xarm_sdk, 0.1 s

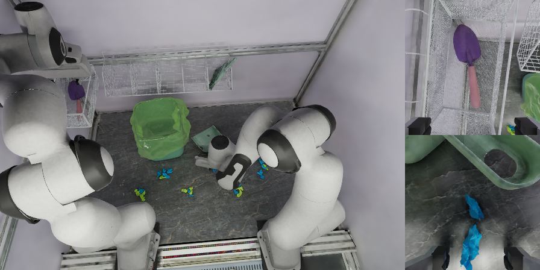R 304 -47 21, -1 1 -100, -21 -98 -1, 50. L 485 515 462, -7 13 -99, 15 -98 -14, 75. Camera -122 32 1146, 48 -1 -88, -3 -100 0
right.set_servo_cartesian([303.7, -46.8, 21.0, -179.6, 0.6, -12.4])
right.set_gripper_position(548)
left.set_servo_cartesian([485.3, 514.6, 462.0, -172.1, 2.9, 9.3])
left.set_gripper_position(821)

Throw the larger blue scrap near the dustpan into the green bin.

right.set_servo_cartesian([311.5, -43.3, 13.8, -179.9, 0.0, -12.3])
right.set_gripper_position(554)
left.set_servo_cartesian([485.3, 514.4, 462.1, -172.1, 2.9, 9.2])
left.set_gripper_position(850)
